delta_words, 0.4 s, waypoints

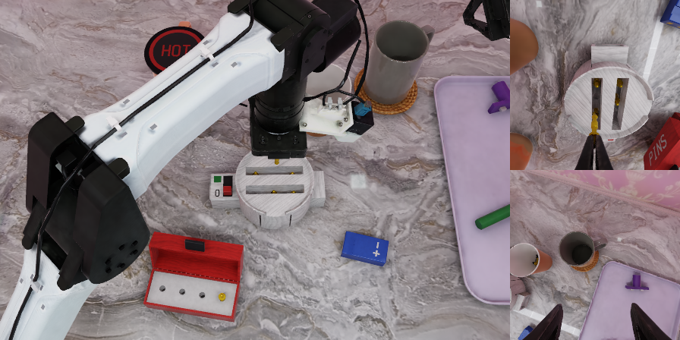R 275 463 441, -17 84 52, 95 -1 32, 64. L 14 608 336, -2 100 0, 1 0 -100, 3. Camera 723, -2 89 45, 100 2 0

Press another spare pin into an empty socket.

R right 0 tipaway 0 open 1 L left 1 down 4 near 1 tipleft 1 close 3
